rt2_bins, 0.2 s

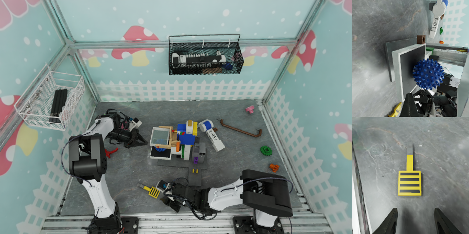R 124 92 30, 34 69 -64, 90 -43 2, 52. L 346 196 120, 0 -82 -57, -10 -56 82, 0. Camera -121 48 892, 63 -1 -77, -1 -100 0

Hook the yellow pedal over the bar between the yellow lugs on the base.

0 128 128 128 129 128 128 115 128 128 128 128 128 128 255
